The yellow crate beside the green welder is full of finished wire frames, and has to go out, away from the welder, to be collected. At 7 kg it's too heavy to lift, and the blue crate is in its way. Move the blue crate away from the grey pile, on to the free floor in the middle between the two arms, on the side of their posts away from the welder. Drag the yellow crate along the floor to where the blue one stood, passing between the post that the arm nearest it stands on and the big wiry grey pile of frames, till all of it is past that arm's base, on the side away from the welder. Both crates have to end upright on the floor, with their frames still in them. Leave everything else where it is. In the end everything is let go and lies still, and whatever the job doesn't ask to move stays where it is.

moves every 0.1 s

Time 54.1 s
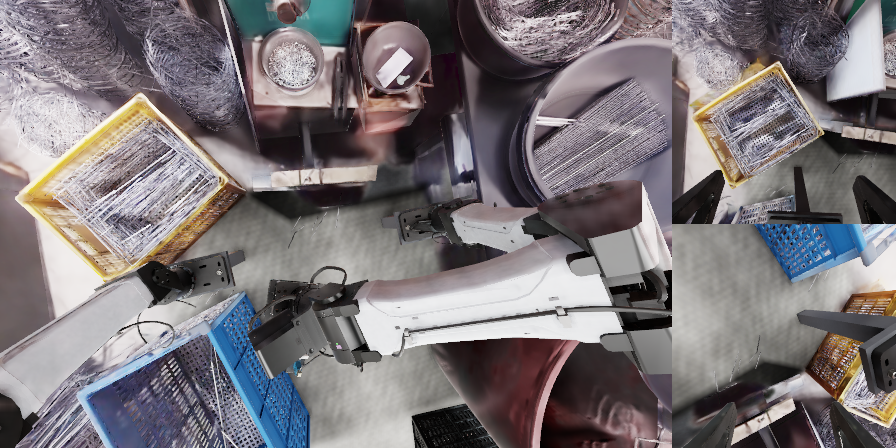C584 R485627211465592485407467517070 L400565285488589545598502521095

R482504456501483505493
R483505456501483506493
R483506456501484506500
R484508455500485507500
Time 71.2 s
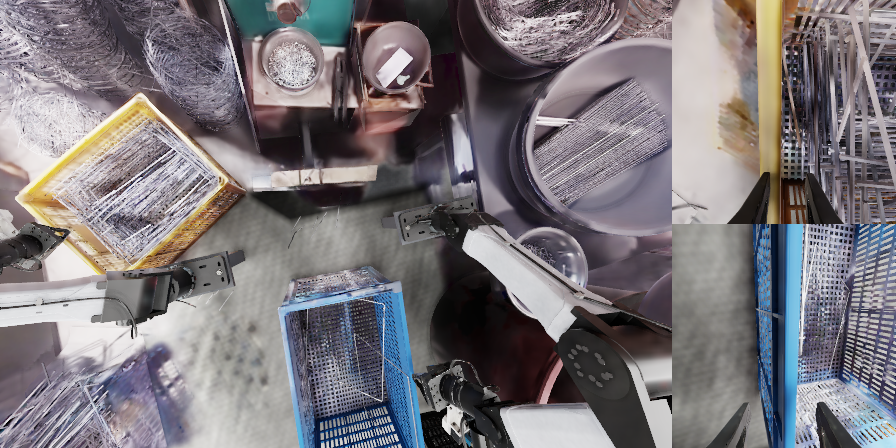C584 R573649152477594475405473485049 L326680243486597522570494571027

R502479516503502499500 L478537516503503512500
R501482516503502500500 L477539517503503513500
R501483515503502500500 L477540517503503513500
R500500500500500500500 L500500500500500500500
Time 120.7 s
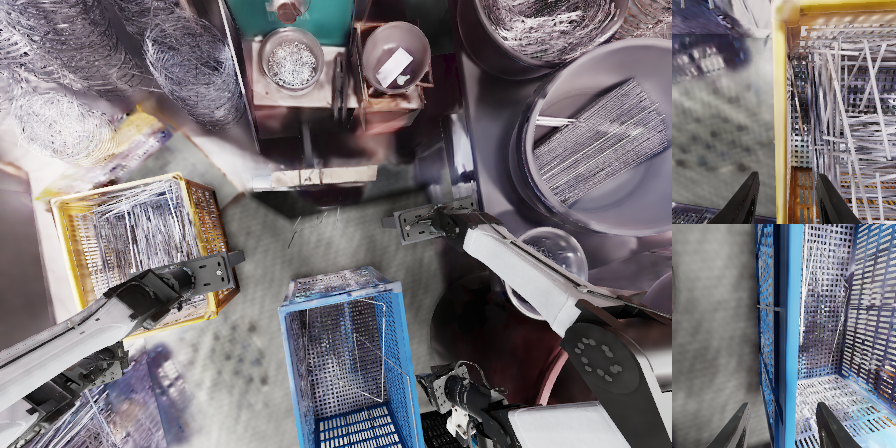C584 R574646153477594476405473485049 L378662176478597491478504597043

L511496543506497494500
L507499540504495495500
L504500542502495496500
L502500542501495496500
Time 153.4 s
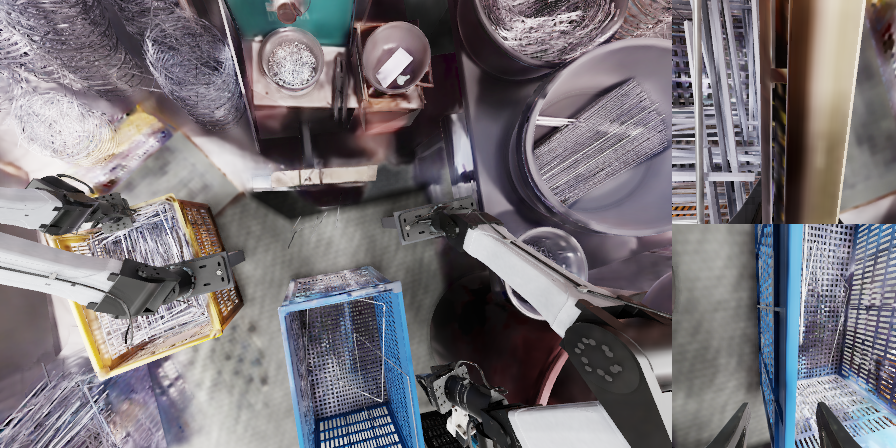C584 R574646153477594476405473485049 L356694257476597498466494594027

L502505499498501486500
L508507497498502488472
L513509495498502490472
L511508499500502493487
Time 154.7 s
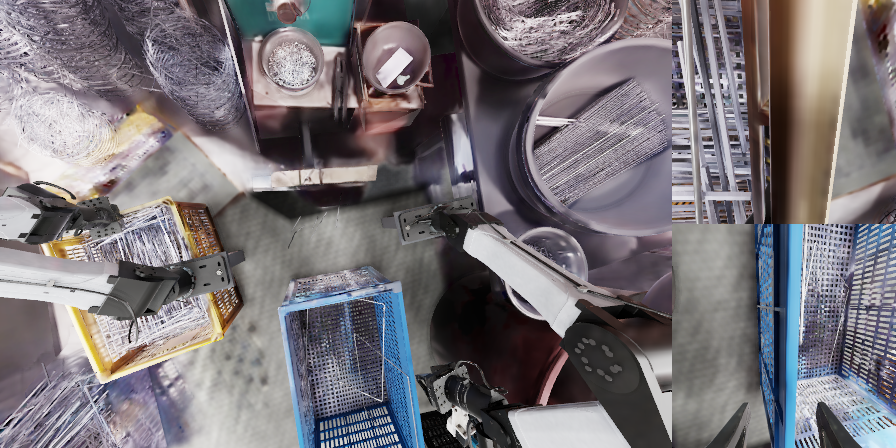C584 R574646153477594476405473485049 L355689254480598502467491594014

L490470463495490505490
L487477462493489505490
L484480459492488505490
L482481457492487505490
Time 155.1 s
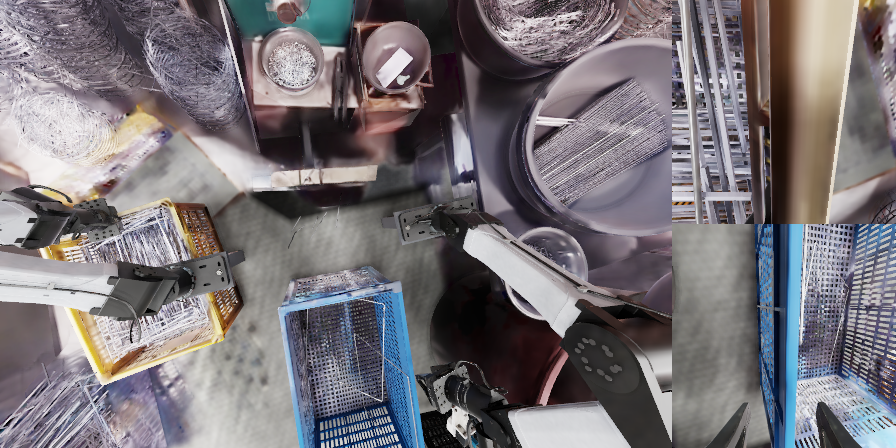C584 R574646153477594476405473485049 L355687254480598504467489594014

L481482454492486505490
L479482453491485505490
L480482452491485505490
L481482453491485505490
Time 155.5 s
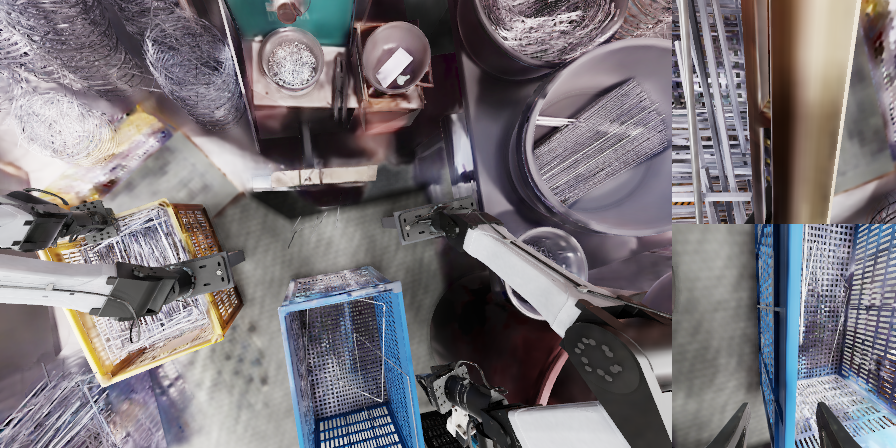C584 R574646153477594476405473485049 L353688252480598504465489593014

L481480450491485505490
L480481450491485505490
L481482451491485505490
L483482453491485504490
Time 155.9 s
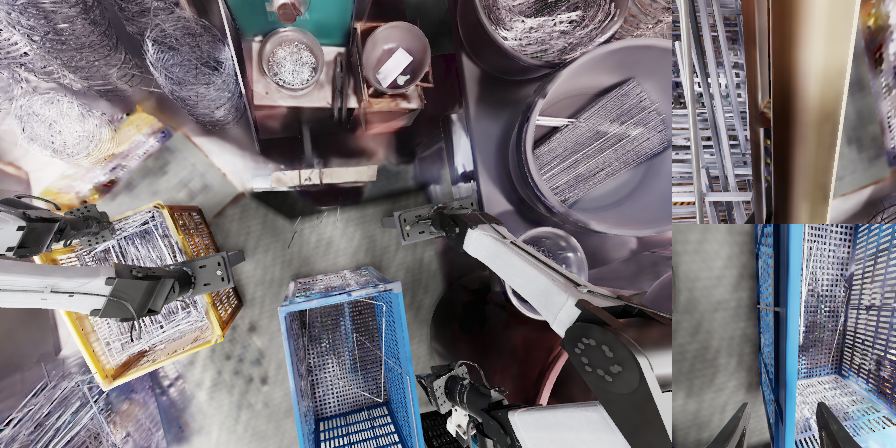C584 R574646153477594476405473485049 L350687250480598504463489592014

L484483454491485504490
L485481450492484504490
L483481450492484504490
L483481450492484504490
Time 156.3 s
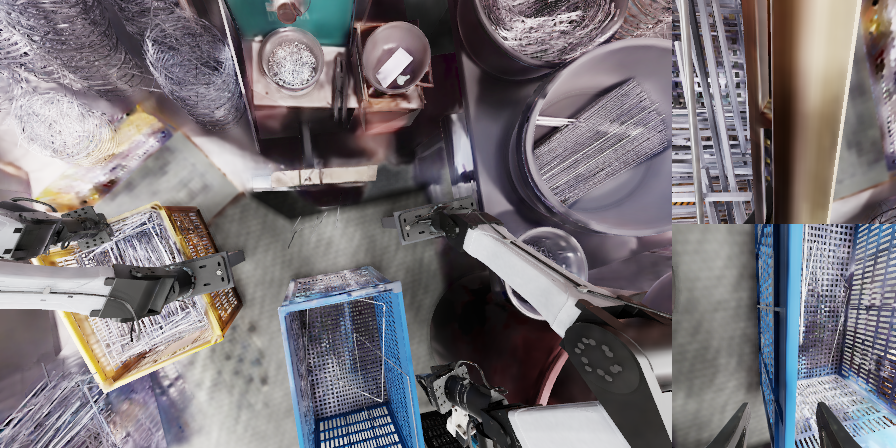C584 R574646153477594476405473485049 L349687248480598504461488591015

L484482451492484504490
L486482452492484504490
L486483452492485504490
L495483457492487501490
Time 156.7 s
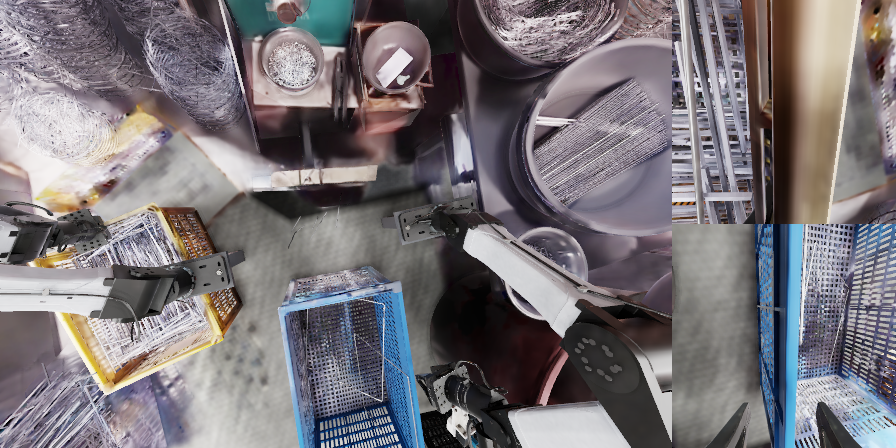C584 R574646153477594476405473485049 L347687246480598504459488591015

L502483461492488498490
L513484465493490495490
L522483469493492492490
L532483471494494489490
L542484473494496487490
L544486473494497487490
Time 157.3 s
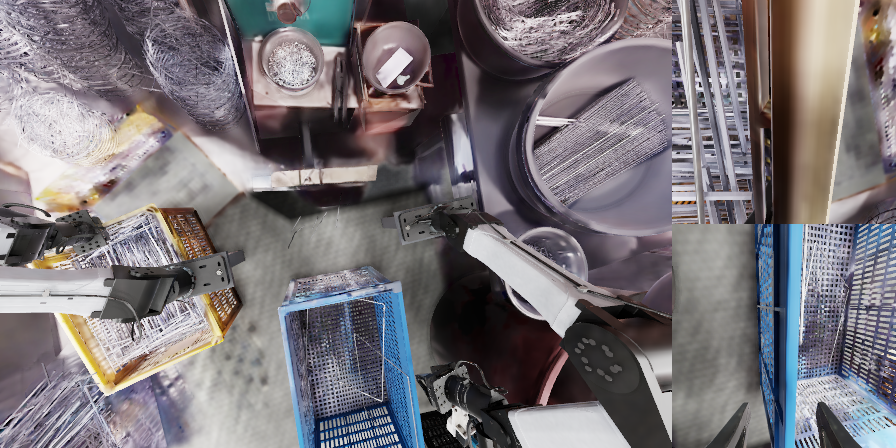C584 R574646153477594476405473485049 L348686246480598504459488591014

L546489474493497486490
L547491474493498486490
L548492474493498486490
L550493473493498486490
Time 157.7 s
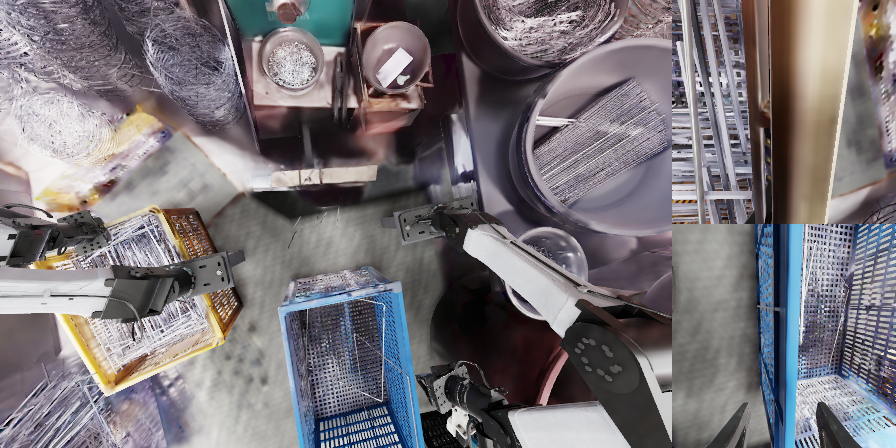C584 R574646153477594476405473485049 L350685246480598505461487591014

L551494473492498486490
L553494471492498486490
L556491470493499486490
L555493470492499486490
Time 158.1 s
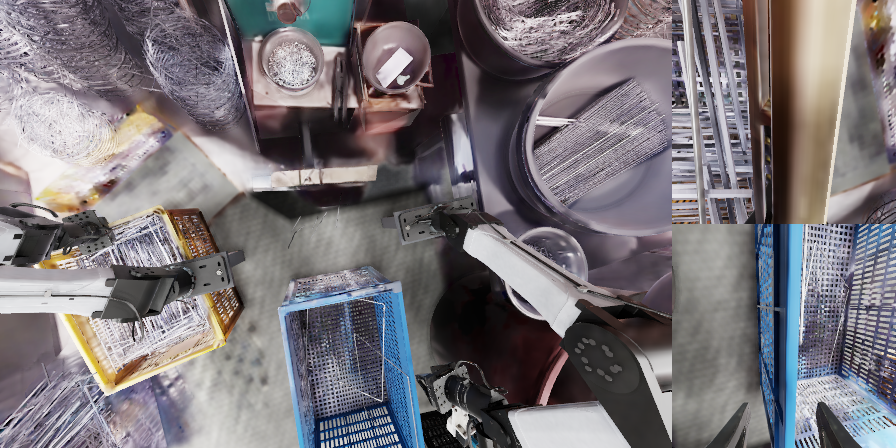C584 R574646153477594476405473485049 L352686247480598505463488592014

L557495467491498485490
L559488461492498485490
L558483461494499486490
L558492463492498484490
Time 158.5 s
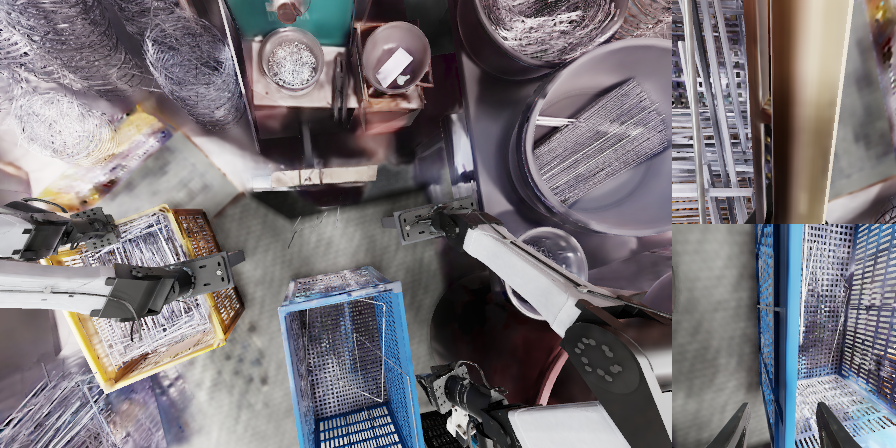C584 R574646153477594476405473485049 L354687247480598504464489593014

L557487462493498486490
L557493465493499485490
L555498467492499485490
L559497462491498484490
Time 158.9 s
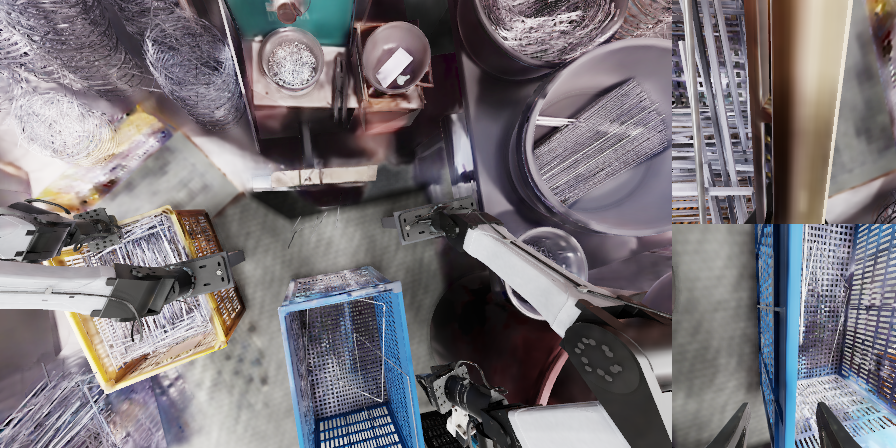C584 R574646153477594476405473485049 L356686247480598505466488593014

L560492461492499485490
L559497463492499484490
L557501464491499484490
L557500463490499485490
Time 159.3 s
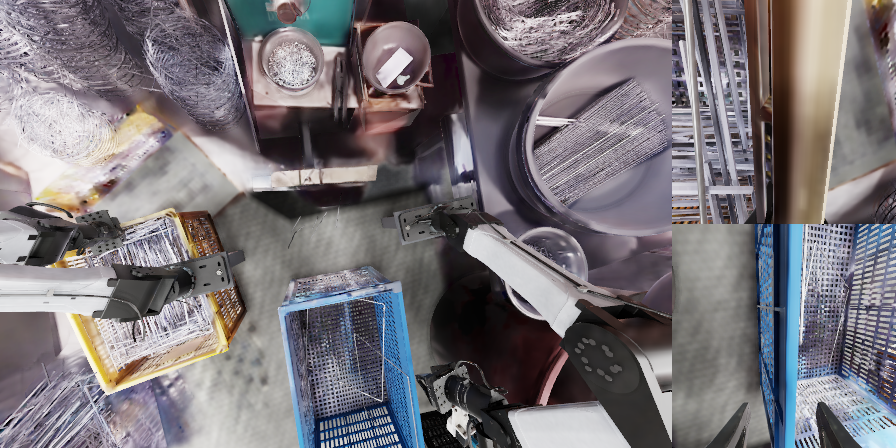C584 R574646153477594476405473485049 L359684247480598507468487594014

L553500464490498486490
L550500464490498486490
L536503466488497490490
L525503466487496493490
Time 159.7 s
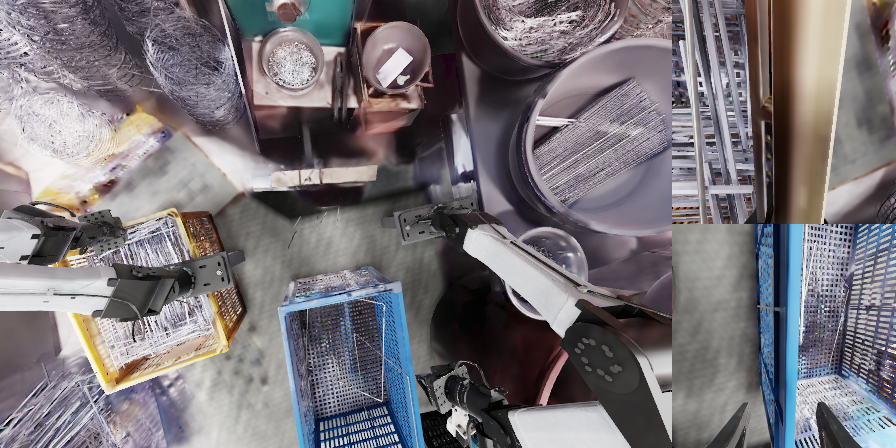C584 R574646153477594476405473485049 L360685247480598507469487594014

L520512469485496494490
L516520472482496494490
L516523477483496493490
L517520478485497493490
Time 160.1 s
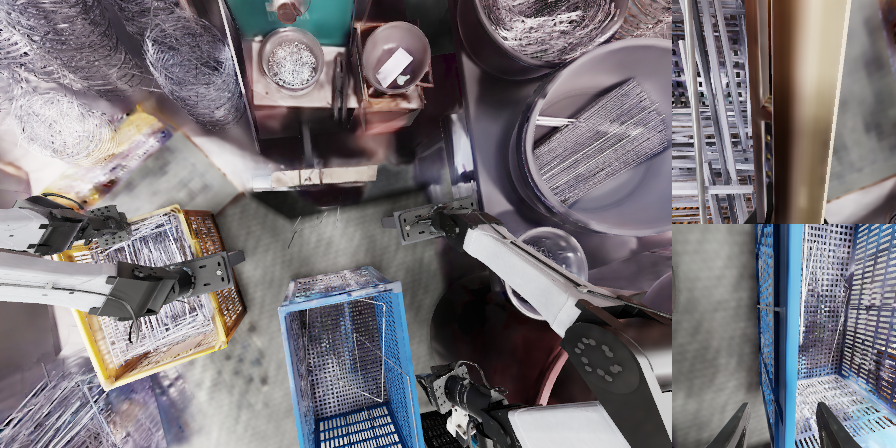C584 R574646153477594476405473485049 L359691250482598502468493595014

L518513477488498494490
L519508476490498494490
L519505477492499494490
L518504480493499495490
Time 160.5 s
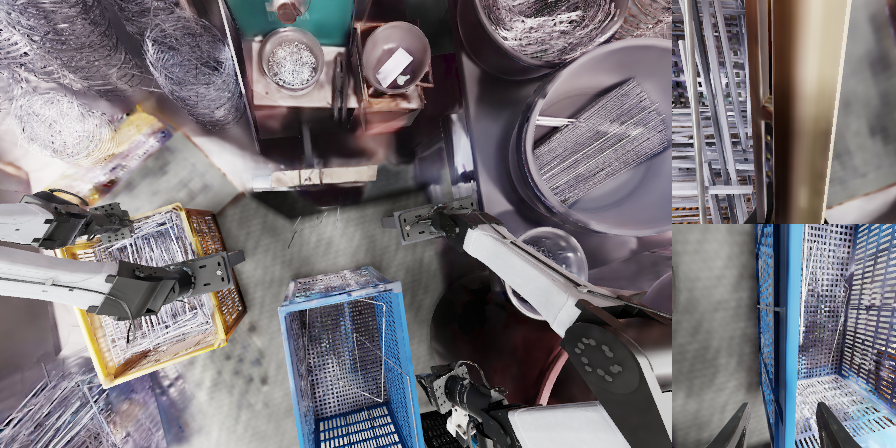C584 R574646153477594476405473485050 L359693251482598500468495595015

L517505483494500495490
L516506485495500495490
L515506488496501495490
L515507491497501495490
L515507490497501495490
L517508489496501494490
L517507489496501494490
L517506489497501495490
L517505489497501495490
L500500500500500500490
L500500500
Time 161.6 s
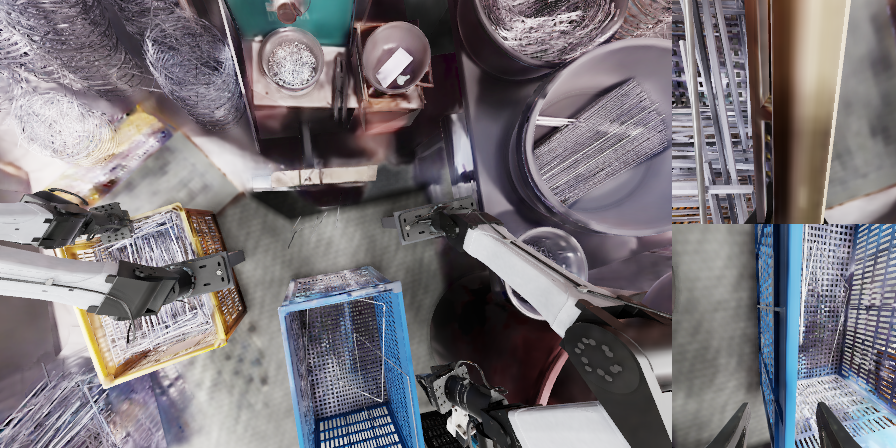C584 R574646153477594476405473485050 L359693251482598499468495595014

L503500499
L504500499
L504501498
L504500498
L504500498
L504501498
L504500498
L504501498
L504500498
L504500498
L499491491497498501490
L494482483495496504490
L491471476495494507490
L485460470495492510490
L485455465495491511490
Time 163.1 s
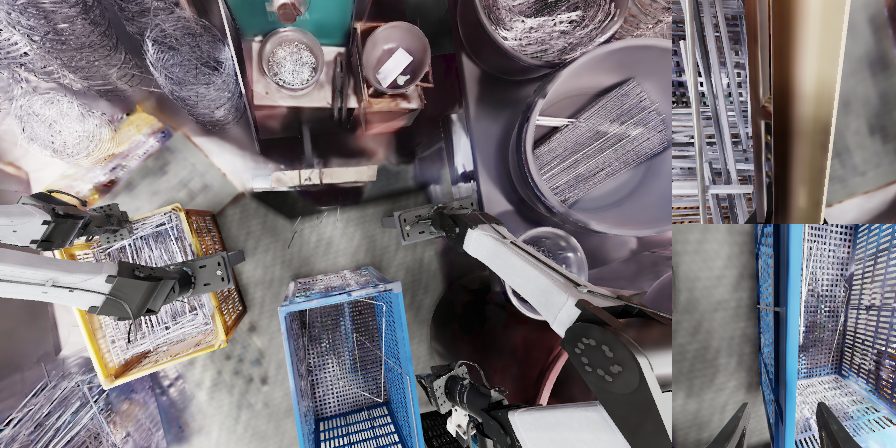C584 R574646153477594476405473485050 L359691250482598501468494595014

L484455461494490511490
L483463461493490510490
L482470460491489510490
L479475458489488509490
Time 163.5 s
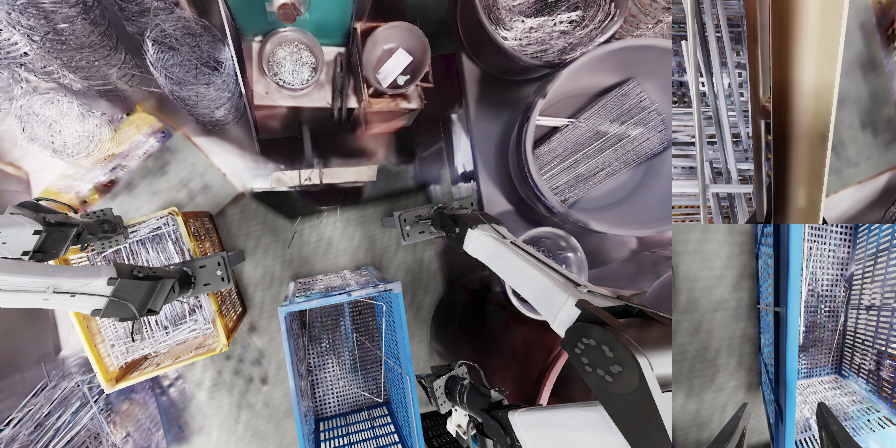C584 R574646153477594476405473485050 L360686248480598504468490594014

L476478456488486509490
L474480453488485509490
L475481450487484508490
L473478446488483508490
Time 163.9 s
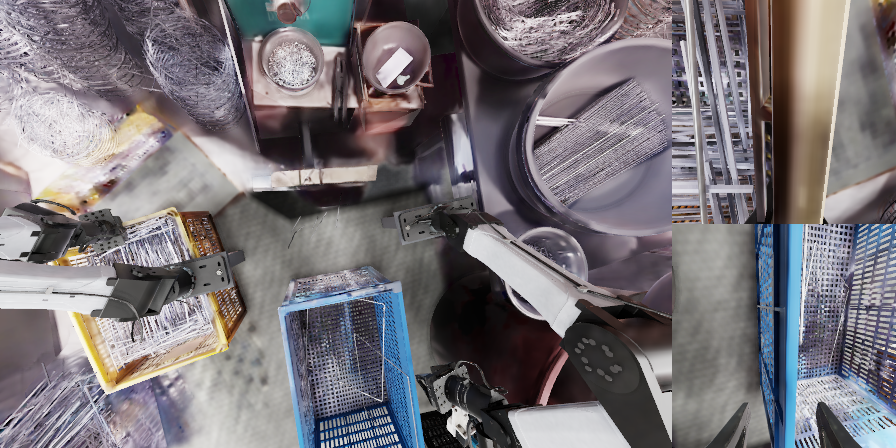C584 R574646153477594476405473485050 L358686247481598504467489594014

L474479446487483508490
L476479449487484508490
L479480452487485508490
L481475444487483508490
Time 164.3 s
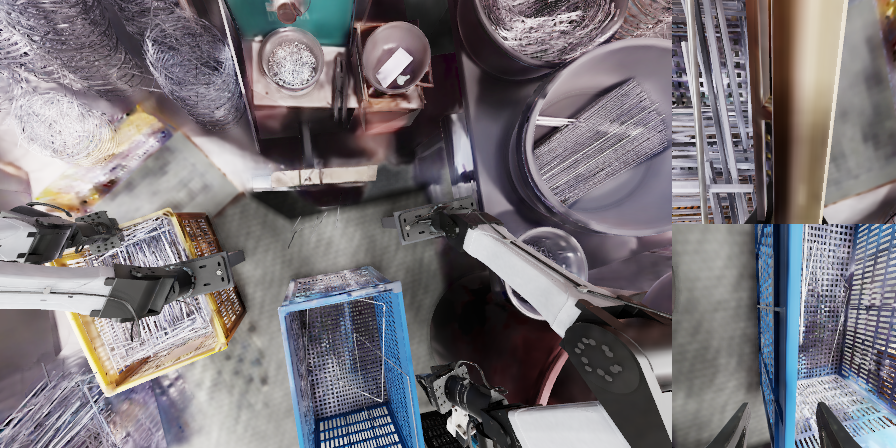C584 R574646153477594476405473485050 L355688245481598503464490593014

L480471444489484508490
L478476446488483508490
L479480449488484507490
L482481451487484506490
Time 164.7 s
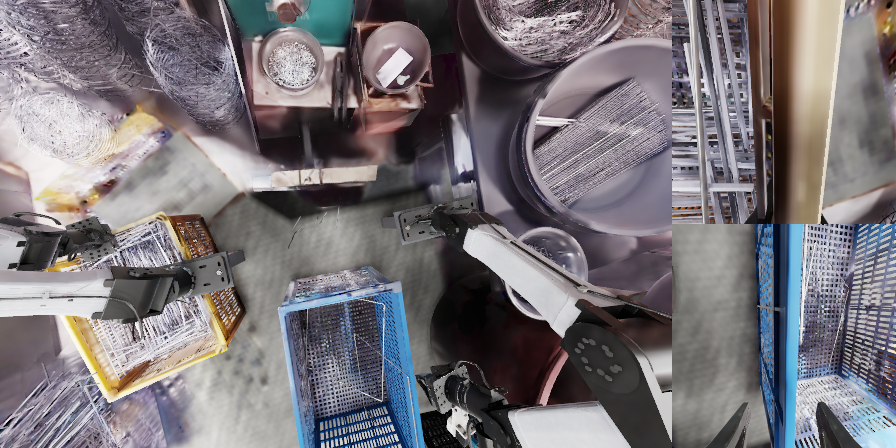C584 R574646153477594476405473485050 L353686241479598503461489592014

L483481451488484506490
L484482448488484505490
L482482446488483505490
L482482445487482505490
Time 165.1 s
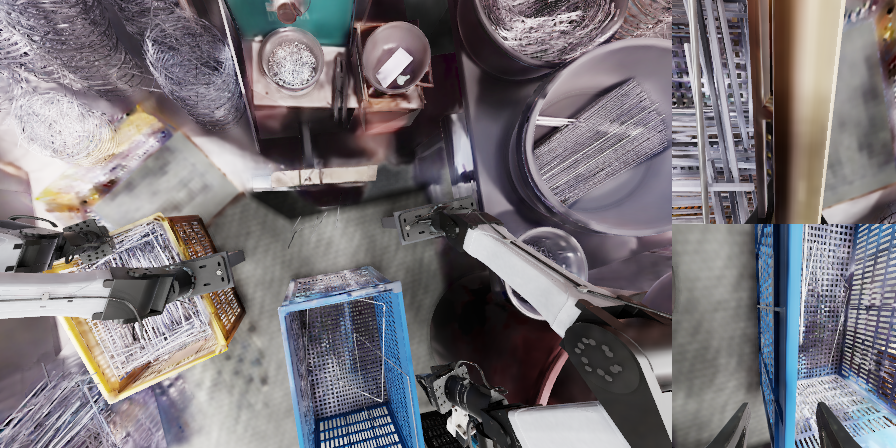C584 R574646153477594476405473485050 L351686240480598503460489591014

L484482445487482505490
L493478444488483503490
L502475451491486500490
L514479459491489496490
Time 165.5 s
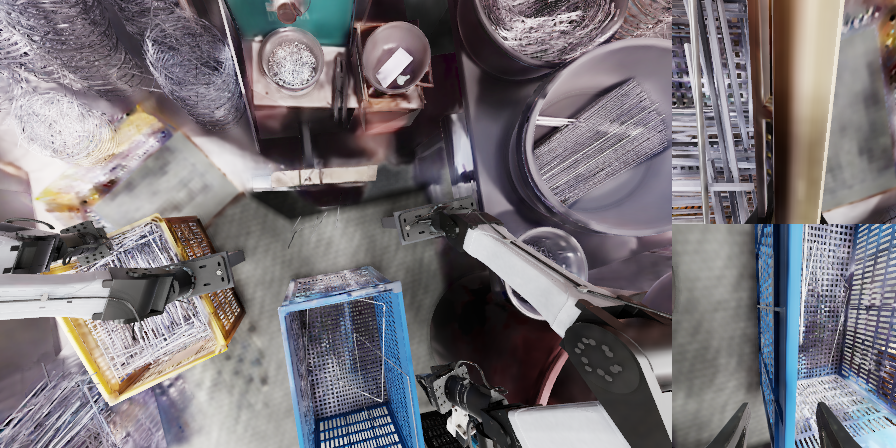C584 R574646153477594476405473485050 L350686238479598502459489590014

L527485469492492491490
L539487473492494488490
L552487476493496485490
L554488476494497485490
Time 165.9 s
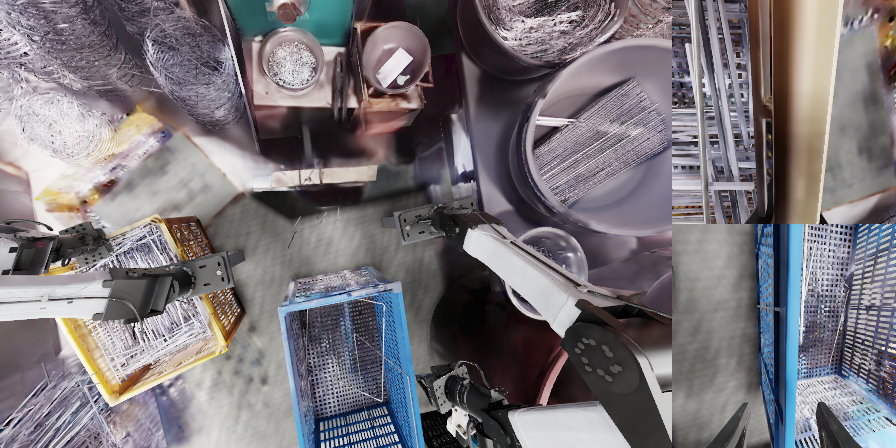C584 R574646153477594476405473485050 L350686238479598502459489590014

L556490477494497485490
L560487476495498485490
L558491477495498485490
L555495478495497485490
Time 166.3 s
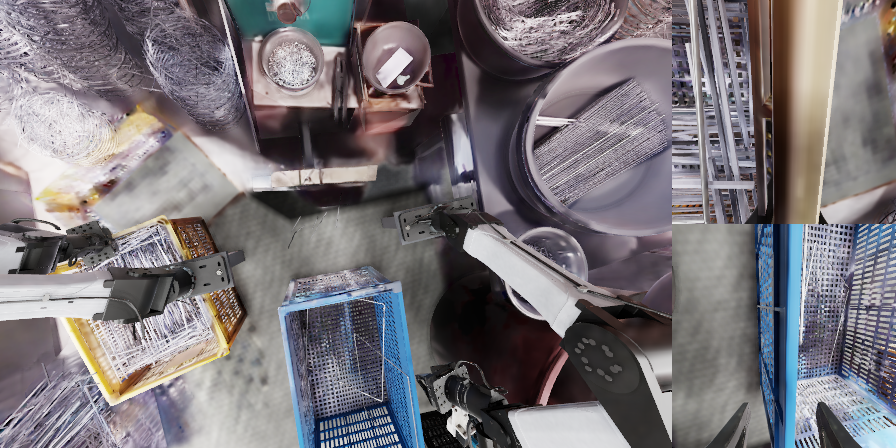C584 R574646153477594476405473485050 L354686239480598503461489592014

L558492475495497485490
L559487474496497486490
L558492477496498485490
L554497479496498485490
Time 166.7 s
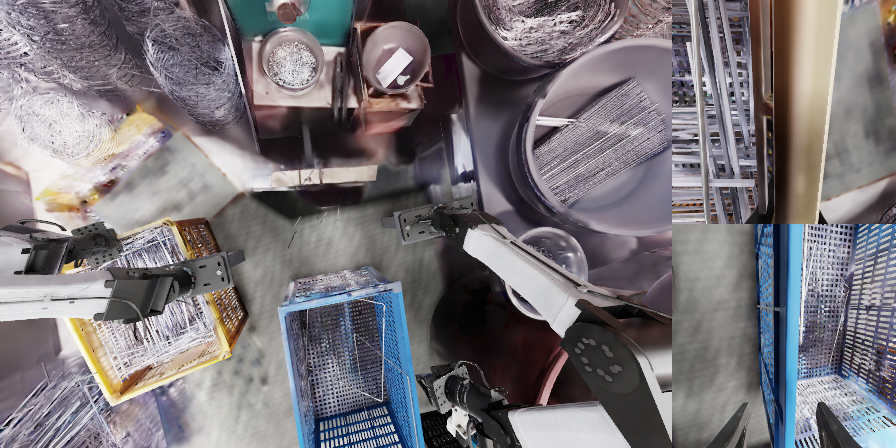C584 R574646153477594476405473485050 L358684239480598505464488593014

L553497479496497486490
L554497479496497486490
L556497479496498485490
L558498479497498485490
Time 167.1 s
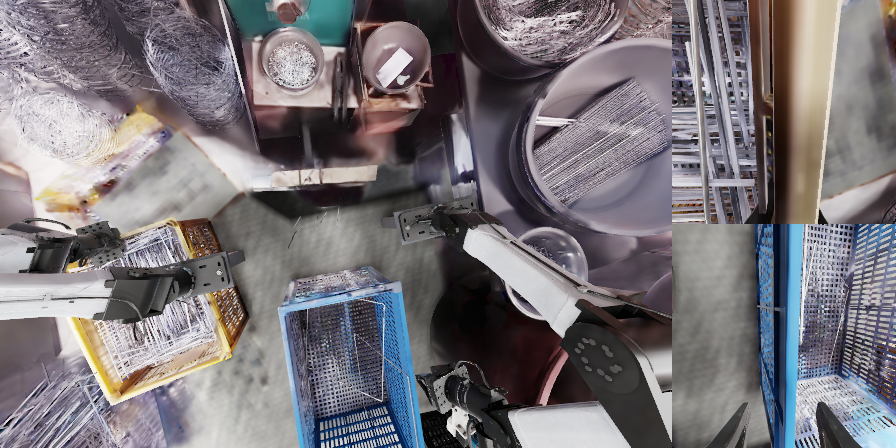C584 R574646153477594476405473485050 L359685240480598505465489593014

L564496476497498484490
L565491475498499486490
L564496478498500485490
L549494473496497489490
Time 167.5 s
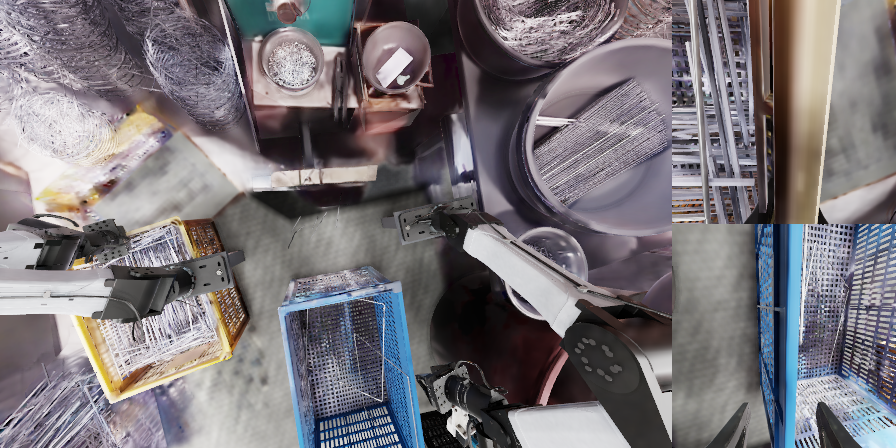C584 R574646153477594476405473485050 L361687241481598503467490594015

L545487463495495491490
L527479458493494498490
L510489458488492501490
L496494456484490504490
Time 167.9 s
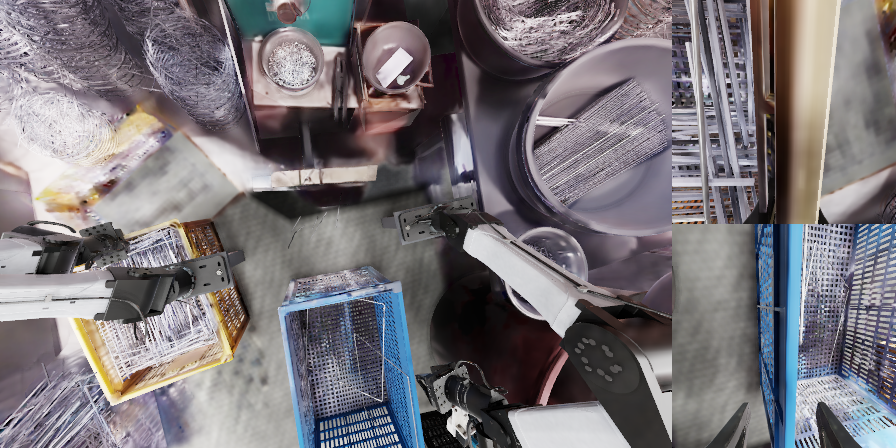C584 R574646153477594476405473485050 L362683239478597507467486593015

L483491449482487507490
L482491448482486507490
L482492445483486506490
L483492443483485505490
L484492439482484505490
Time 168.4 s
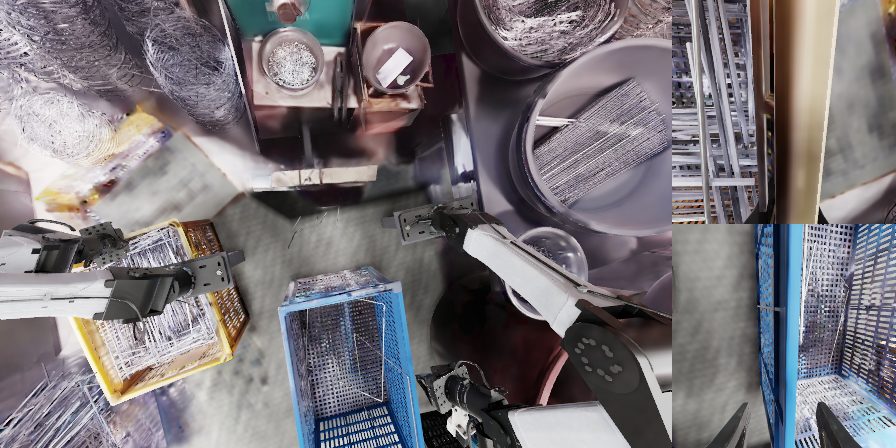C584 R574646153477594476405473485050 L360685239479598506466487593015

L482486439484484506490
L484487440484485506490
L489488444484486505490
L492488446484486504490
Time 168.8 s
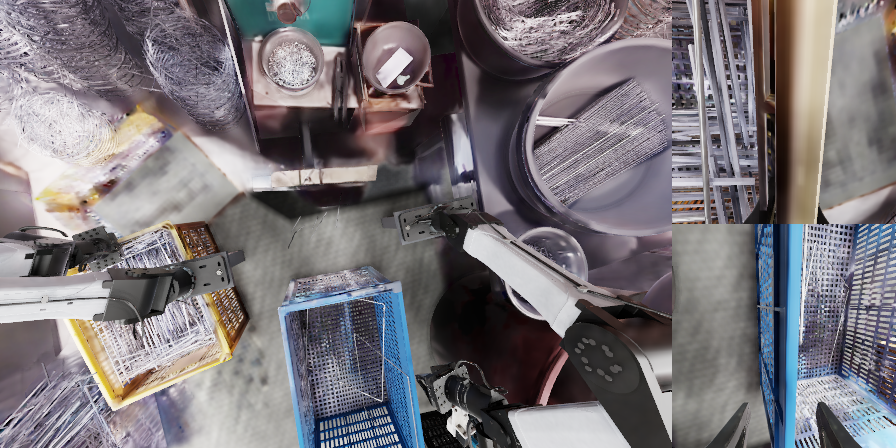C584 R574646153477594476405473485050 L356686236478597503462488592015

L493484438484485504490
L492480439486485504490
L490483441486485504490
L492486444485486503490
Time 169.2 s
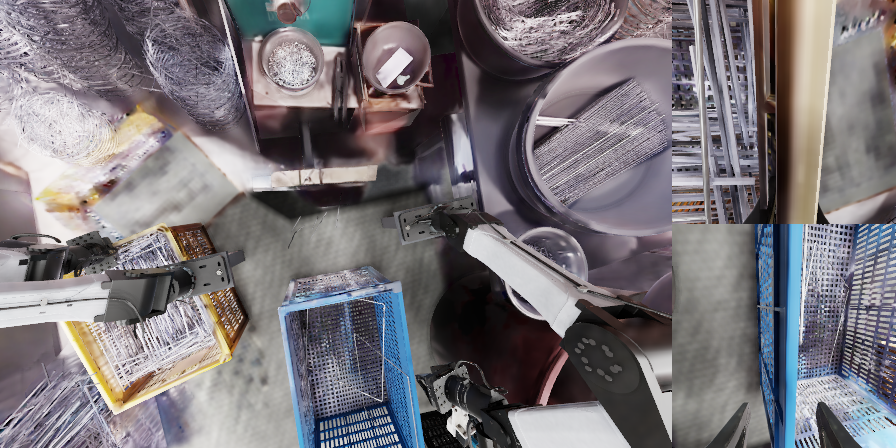C584 R574646153477594476405473485050 L354686233477597503460487591015

L494486442484485503490
L495482441486485503490
L494484441486485503490
L495485442486485502490
